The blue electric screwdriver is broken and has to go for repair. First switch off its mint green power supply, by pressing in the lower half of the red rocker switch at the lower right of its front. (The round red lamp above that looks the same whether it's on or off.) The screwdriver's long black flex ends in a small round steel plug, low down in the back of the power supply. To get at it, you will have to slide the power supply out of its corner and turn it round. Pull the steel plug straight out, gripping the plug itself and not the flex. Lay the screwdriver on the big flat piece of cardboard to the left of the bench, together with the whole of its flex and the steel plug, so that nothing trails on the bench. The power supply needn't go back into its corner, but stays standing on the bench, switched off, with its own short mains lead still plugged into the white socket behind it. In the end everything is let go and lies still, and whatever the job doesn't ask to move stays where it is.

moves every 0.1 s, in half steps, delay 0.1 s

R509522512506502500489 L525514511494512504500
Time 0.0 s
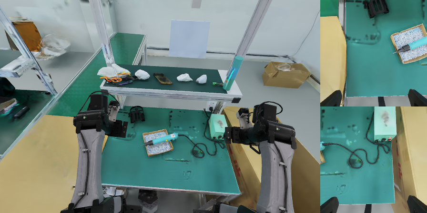C546 R587640338504588548600500491092 L450641347504588548600501491092

R518544525512504497489 L549530521490526507500
R518542525514504497494 L549532521490526509500
R520530535524504495489 L552538525489530511494
R525524545532504494489 L554540529489532513494
R522518539528504494494 L546534525491530513500
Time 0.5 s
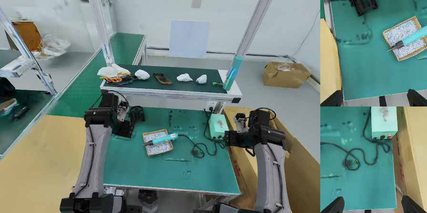C546 R590652340505588548599500488074 L459646350508591541597502477088

R523520545530504494489 L550538529489532513500
R523522553532502494489 L554536529491536513500
R519518543530502496494 L548530525493532512500
R521518547532502496488 L554528529493534512493
R521518553536502496489 L556526533493536512493
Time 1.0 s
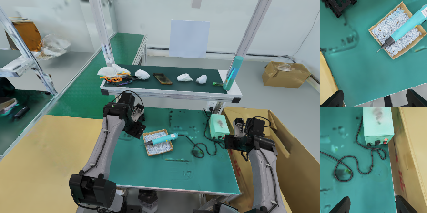C546 R594663345509584554599499485058 L470654354510595530590504457085

R517512545532502496494 L550518529495532510500
R519514549532502496489 L554524529493534510500
R523514555536504496489 L558526527493538512500
R521512547532504496494 L549518523495534510500
R521518549532504496488 L553526521491536513494
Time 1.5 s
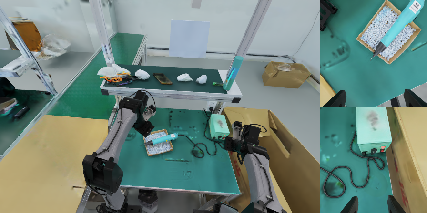C546 R598673350512578562598498482040 L482661360510597522579505439080

R523520557534504496488 L555530523489538513494
R521518551528504498494 L549524517491534513500
R523524551528504498489 L551532511485536513500
R527522556532504496489 L553534511485538515500
R523518549530502498494 L545526509487534513500
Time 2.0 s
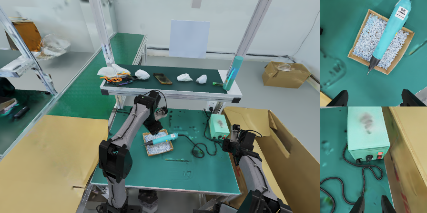C546 R601683356516571569598498479021 L493667367509598516565506424075

R523524549530502498490 L548534505483536515494
R525520555534502496490 L550538503479540517494
R521512549532502496500 L540530502481534515500
R519514545528502496494 L536540494479534515500
R519504543530502496494 L525540484479530515500
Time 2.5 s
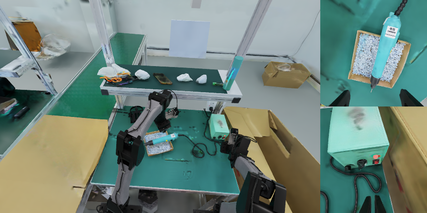C546 R605695361519565573597499476003 L505673374507599509548505412069

R518506541528502496500 L523534489481528515500
R514500531522500499500 L515528483483522513500
R510494527520500499500 L505530478485516513500
R507488524518498499500 L497528480487510511500
R505496520514498499500 L495530482488508509500
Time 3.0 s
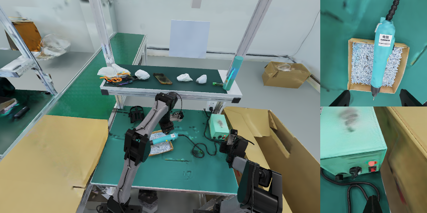C546 R608699365521559578597499475000 L510679375504600504538502407069

R503504514510498501500 L497532482490508509500
R503504514510498501500 L497536482490508509500
R501504512510498501500 L499530486492508506500
R501502512510498501500 L501524490496508504500
R501502512510498501500 L501522490496506504500
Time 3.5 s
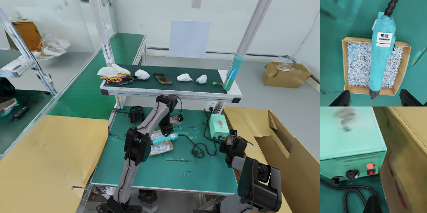C546 R608702367521558579597499474000 L510684374502600501537500407069

R501498510510498501500 L501516488496506504500
R500496508508498502500 L501504488498506504500
R498492506508498502500 L501500488498506504500
R498492508508498502500 L499500486496506504500
R498492508508498502500 L499498484496506504500
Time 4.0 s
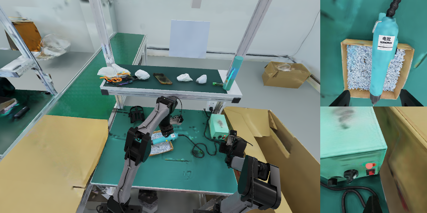C546 R609703367522558579597499474000 L510686374502600501536500407069

R498492506508498502500 L497500484496506504500
R498494504506498502500 L497500486496504504500
R498496504 L495498488
L495494490
L496494492
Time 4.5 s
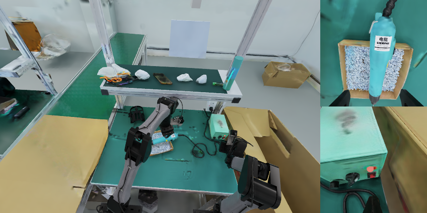C546 R609702368521555581597500475000 L510687373500600501534500406069

L496494492
L496494494
L498494496
L500496498
L500496500
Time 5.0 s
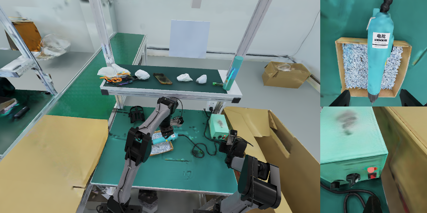C546 R609701368520555581597501475000 L510687372499600499534499406069

L500496500
L500496500
L500496500
L500496500
L500496500
L500496500
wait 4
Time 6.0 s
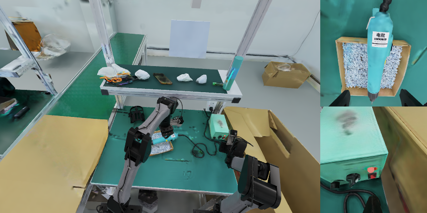C546 R609701368520555581597501475000 L510686372500600499534499406069

hold
R503514510 L500516500500502498500
R505526522500496500500 L500530498500506498500
R508530532 L500540502502508498500
R512514541506496498500 L505542512506510496500
R513486549512496493500 L507540516508510496500
R511472549514496493500 L507540516510510493500
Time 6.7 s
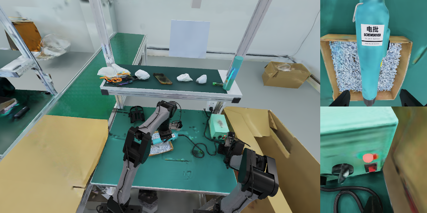C546 R609711370519560578597502475000 L508693369497600495531496405069

R507468546512496493500 L507540516510510493500
R502472542510496495500 L507540516510510493500
R500476540508496496500 L511528521510508493494
R500480538506498498500 L511518521510504493494
R500482536 L511512521508502496494
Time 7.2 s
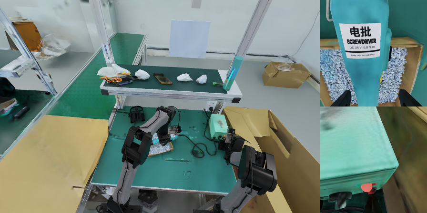C546 R611709375519557580597501476000 L507701368498600496527497404065

R500478540 L509514515506502496500
R500474540506498496500 L507514514
R500470540508498496500 L505518512
R499458518512498495500 L505514512
R498448496514498493500 L507510512
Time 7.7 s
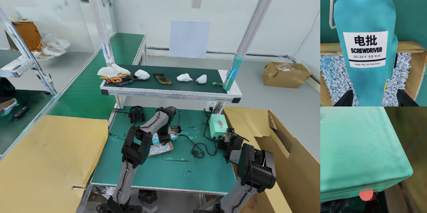C546 R611711376518560578597502476000 L508703369499600498526498404061

R490440475512496493514 L507506512
R485434451510494495506 L505506510
R463438454504486496511 L505506510502502498468
R453454459496482498506 L505506510502502498468
R444474465490478501506 L504506508502500498484
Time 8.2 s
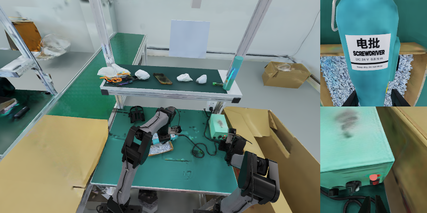C546 R608702371518556581597501478011 L508703370499600499526500403041

R456494471488482501500 L506506502500500498492
R452502473486482501513 L506506502500500498463
R454502475488482501513 L506506502500500498464
R455496477490484501507 L504506502498500498464
R459492478492484498500 L504506500
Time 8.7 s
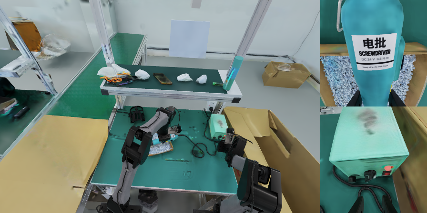C546 R602699368511559580599502485026 L508703370498600500526500403037

R463492480492486498500 L504506500
R465494480492486498500 L504506502
R467494482492488498500 L504506502
R467492482494488498500 L504506502
R471492484494488498500 L504506502
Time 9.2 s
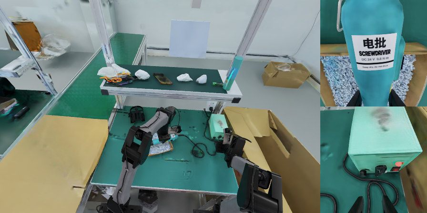C546 R598698366508562578599501489026 L508703370498600500526500403037

R477492487496490498500 L504506502
R481494489498492498500 L504504502
R483494491498492498500 L504504502
R486492493500492498500 L504504500
R486492493500492498500 L504504498
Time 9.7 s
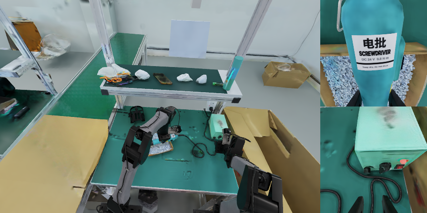C546 R597698365506563577600501491026 L508703370498600499526500403037

R488492495500494498500 L502504498
R490498495 L502504498
R494504494 L502504498
R498506496 L502504498
L502504498
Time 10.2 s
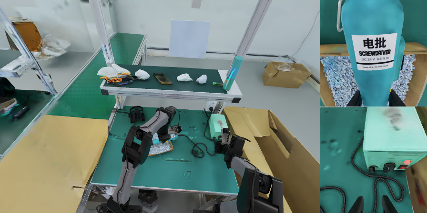C546 R595697364504563577600500494026 L508703370498600499526500403037

L502504498
L502504498
L502504498
L502504500
L502474500
L502444500
L502414498
L498414498
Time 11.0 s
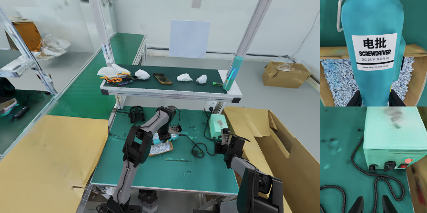C546 R595697364504564577600500494026 L509702371500600497526497403037

L479394489508502504490
L465384480510502505490
L457370479514502505490
L447350481526504500490
L451358487528504498490
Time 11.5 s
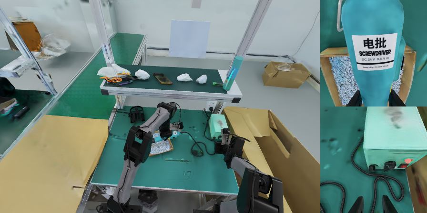C546 R595697364504564577600500494026 L511696371502600496525495403037

L441344481536504496490
L441372483530502498490
L433382484530500500490
L425382488536500498490
L413374485542500496490
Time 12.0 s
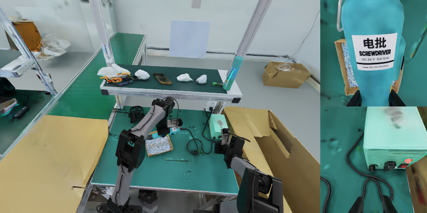C546 R595697364504564577600500494026 L507682368507600505521503402037

L425380490540500496490
L434378500544500495490
L428390502544498495490
L408402495542496498490
L403406494540494500490
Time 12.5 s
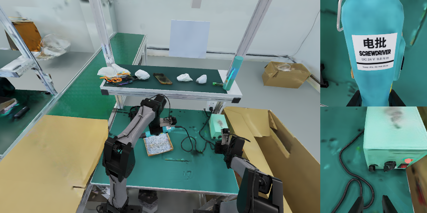C546 R595697364504564577600500494026 L497673365511598514520512403037

R501510510498500500500 L398410498538490502490
R499522518494500500500 L400420498536490502490
R499530524492500500500 L398432498532488504490
R504530532492500500500 L392442496530486506490
R510518537494502498500 L392448496529486508490
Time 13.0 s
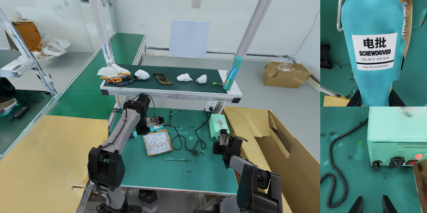C546 R593702364502567574600502496026 L480669364510597521526517405037

R514514541496504496500 L391450494529486508490
R512510533498504496500 L418446497527488508490
R512512529496504496500 L418448497527488508490
R512510529496504496500 L414450495527488510490
R512510535496504496500 L397454490525484513490
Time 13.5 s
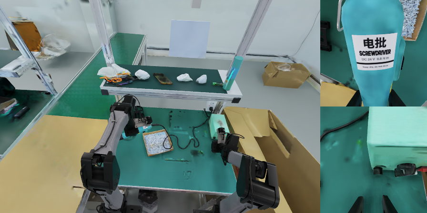C546 R593706369501570571600502497026 L465671363508597522533518407037

R512510527498506498500 L411450491525486513490
R511508523498506498500 L413450493525488515490
R513504523498506498500 L409452491525488517490
R514500529 L395456488523484517490
R512500527 L411452489523486517490
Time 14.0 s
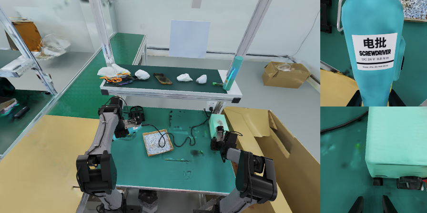C546 R593707373501571571600501497026 L451674363505597522540518410037

R509504523 L413452489523488517490
R509506523 L411456489521488519490
R512504525498506500500 L395460486519484519490
R511504521498506500500 L411458487517486519490
R509504515498506500500 L413462489517486521490
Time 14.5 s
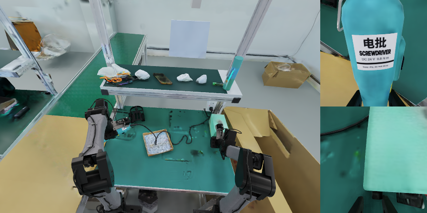C546 R593707376502570571600501497026 L435675361501597524547521414037

R509506510496506500500 L409468491513486521490
R509506510496506500500 L395474490513484521490
R511506509496506500500 L407476489511484519490
R508508508496504500487 L407478493509486519490
R508506506498504500487 L406476496509486521490
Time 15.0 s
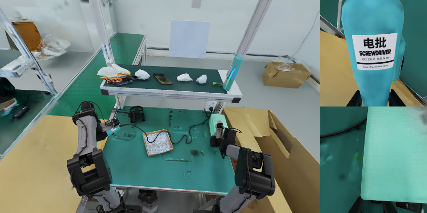C546 R594707377502571571600501496024 L422676360497597525553523419037

R504500506500502500493 L389476493509484521490
R498498506 L404466496511484523490
R498496506502498502486 L402458500514486525490
R498494506502498500486 L398454502514486527490
R498494506504498500487 L386456501512484527490
